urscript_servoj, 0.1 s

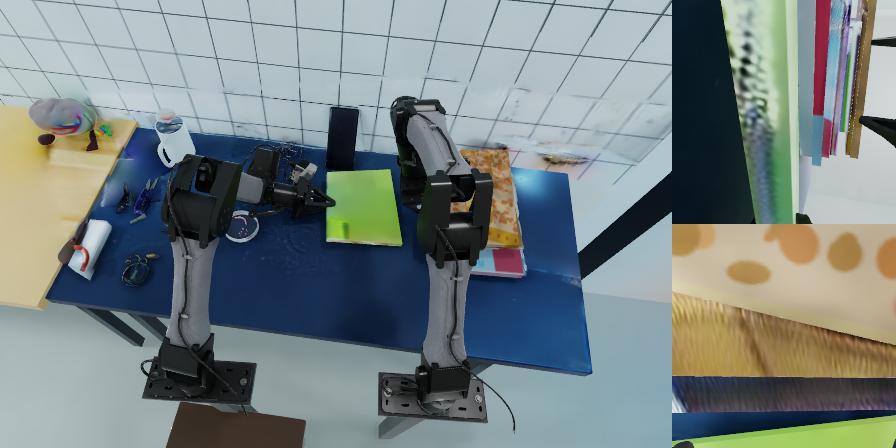R joints 9 129 117 -80 18 100, 433 -209 99, 1 -29 -96, -100 1 -1, 92. L joints -9 132 75 5 72 -38, 424 3 41, 3 -97 -26, 0 -26 97, 14. Camera -145 -27 862, 53 1 -85, 6 -100 3
servoj([0.1579, 2.2510, 2.0481, -1.3908, 0.3075, 1.7423]) # right
rq_move(0) # right
servoj([-0.1592, 2.3106, 1.3058, 0.0913, 1.2540, -0.6644]) # left
rq_move(216) # left

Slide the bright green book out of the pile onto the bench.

servoj([0.1696, 2.1159, 1.9857, -1.3729, 0.2608, 1.7461]) # right
servoj([-0.1779, 2.2526, 1.3144, -0.1741, 1.1009, -0.4924]) # left
rq_move(178) # left
